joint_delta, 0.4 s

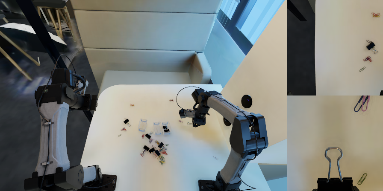R joints 13 110 83 -68 0 -65, 330 -236 80, -7 -1 -100, 98 -21 -6, 32. L joints 13 77 98 -84 6 10, 276 357 316, 47 0 -88, 2 -100 1, 92. Camera -87 72 846, 63 2 -78, 5 -100 1

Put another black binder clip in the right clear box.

R589475560453497811494
